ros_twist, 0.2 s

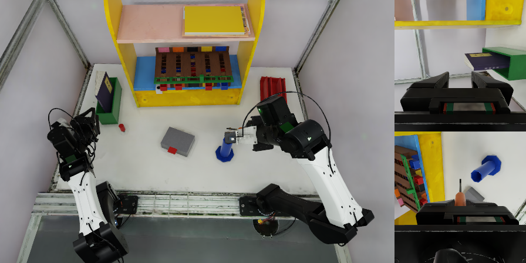R 176 -193 312, 52 30 -80, -82 -9 -57, 18. L 271 350 250, 98 -8 -16, -16 2 -99, 35. Camera -198 -24 969, 49 -1 -87, 1 -100 1

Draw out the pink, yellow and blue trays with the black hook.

right_twist: {linear: {x: 0.001, y: 0.002, z: 0.000}, angular: {x: -0.01, y: -0.01, z: -0.01}}
right_gripper: {position: 0.000}
left_twist: {linear: {x: 0.000, y: 0.000, z: 0.000}, angular: {x: 0.00, y: 0.00, z: 0.00}}
left_gripper: {position: 0.036}
